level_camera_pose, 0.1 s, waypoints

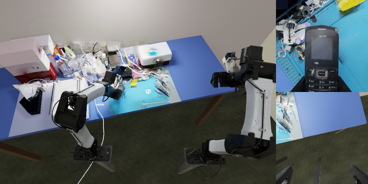R 388 602 441, -1 88 47, 100 1 0, 95. L -161 858 537, 16 91 37, 92 0 -40, 47. Camera 910, -2 84 54, 100 2 0
R597651360499588547600501500095 L460714384516591537592500460047

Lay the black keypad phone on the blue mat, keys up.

R597650360 L476713384532590531569501427041
